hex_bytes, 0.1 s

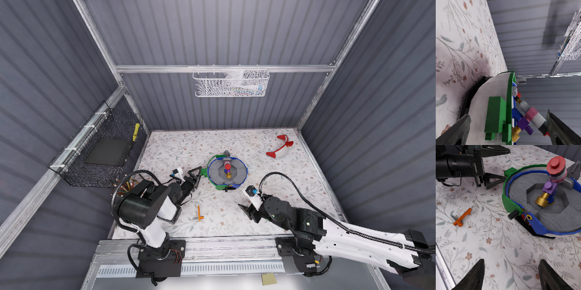R 112 643 218, -63 54 56, 66 0 75, 59. L -104 690 382, 52 9 85, 14 -99 2, 80. Camera 792, -1 77 64, 100 1 0

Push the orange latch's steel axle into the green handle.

8008008008008008005577E97E079F8697FD8111CA
